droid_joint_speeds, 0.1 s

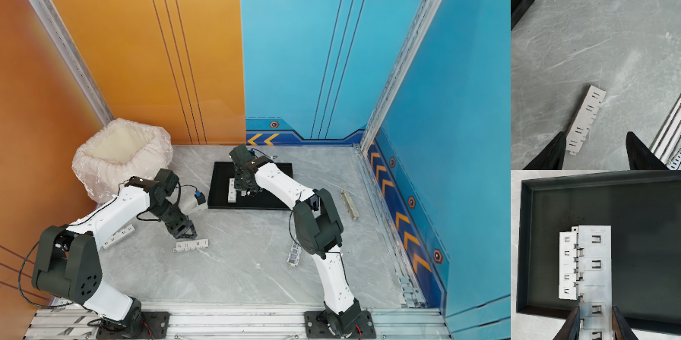R joints 34 124 107 -46 7 35, 448 -23 100, 44 14 -89, 1 -99 -15, 30. L joints -15 91 66 -61 25 38, 260 161 103, -5 -42 -91, -80 -53 29, 58. Camera -122 -57 871, 64 0 -77, 0 -100 0

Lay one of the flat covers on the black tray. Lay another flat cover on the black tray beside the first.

[0.03, 0.08, 0.10, -0.07, 0.13, -0.01, 0.74, 0.00, -0.06, -0.12, 0.06, -0.13, 0.43, 0.36]
